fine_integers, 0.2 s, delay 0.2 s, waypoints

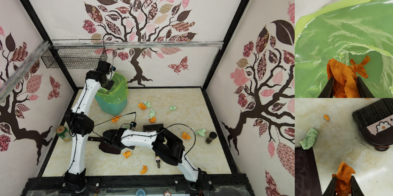R 235 42 64, 47 -17 -86, -36 -93 -1, 24. L 565 213 236, 60 12 -79, -33 -86 -38, 36. Camera -127 -53 901, 65 -1 -76, -2 -100 0
23466,4226,6414,29046,-5424,7861,2392,56498,21257,23581,-26644,6497,-8520,3609

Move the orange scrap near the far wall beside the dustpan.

24904,3106,1783,28634,-5592,8204,1690,55216,22072,13873,-28019,6062,-5039,2910
